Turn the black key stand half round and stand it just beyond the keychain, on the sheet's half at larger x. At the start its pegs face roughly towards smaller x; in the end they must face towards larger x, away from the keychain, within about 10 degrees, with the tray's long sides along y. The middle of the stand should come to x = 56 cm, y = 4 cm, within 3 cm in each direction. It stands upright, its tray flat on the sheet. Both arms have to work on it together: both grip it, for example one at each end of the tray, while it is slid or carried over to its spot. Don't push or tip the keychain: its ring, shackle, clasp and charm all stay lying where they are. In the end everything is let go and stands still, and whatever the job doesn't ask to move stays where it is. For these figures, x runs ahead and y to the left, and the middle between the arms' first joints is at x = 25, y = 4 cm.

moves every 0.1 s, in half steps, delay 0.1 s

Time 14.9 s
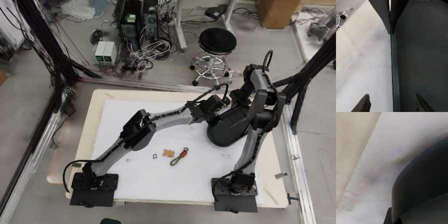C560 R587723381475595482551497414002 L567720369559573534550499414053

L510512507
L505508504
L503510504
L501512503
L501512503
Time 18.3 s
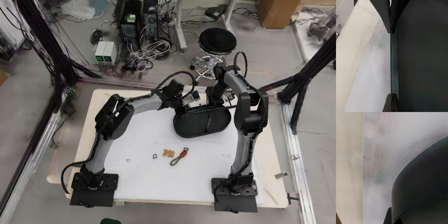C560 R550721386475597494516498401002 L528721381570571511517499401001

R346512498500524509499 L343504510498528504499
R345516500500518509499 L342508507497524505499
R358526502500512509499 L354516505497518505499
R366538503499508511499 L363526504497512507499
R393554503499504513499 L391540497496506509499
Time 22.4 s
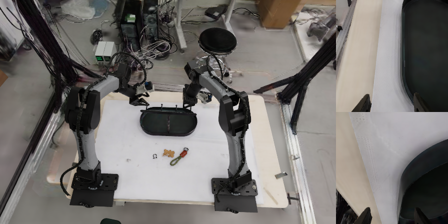C560 R526719389472596499497498400052 L476715390570571502503501400052

R523470498502492501500 L482486476493510501500
R499478497504490502500 L504492478496508500500
R495480502505492503500 L508490488498506499500
R494480504505494503500 L507488494
R494480504505496503500 L507488494
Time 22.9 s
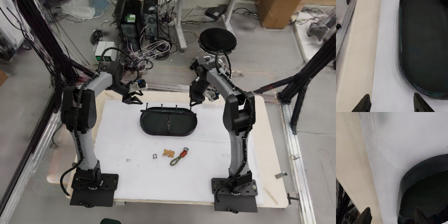C560 R532716389473596497498497400052 L471713388569572499501498400052

R495480506505498503500 L507490499
R496482505 L505494498
R498486504 L502496501
R499490502
hold
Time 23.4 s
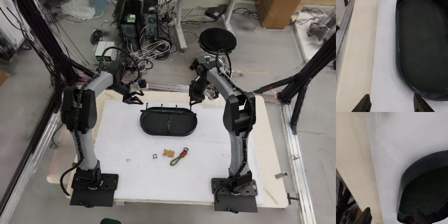C560 R532714390472596499500499400052 L472712388570572498499498400052

hold
hold
hold
hold
hold
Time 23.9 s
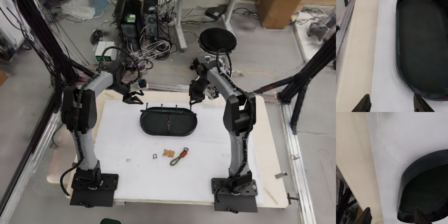C560 R532713390472596499500499400052 L472712388570572498499498400052

hold
hold
hold
hold
hold
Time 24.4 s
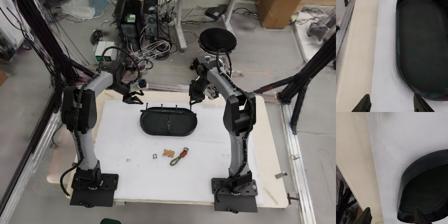C560 R532713390472596499500499400052 L472712388570572498499498400052

hold
hold
hold
hold
hold
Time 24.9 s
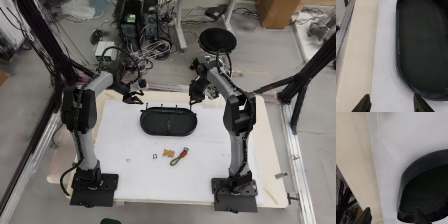C560 R532713390472596499500499400052 L472712388570572498499498400052

done
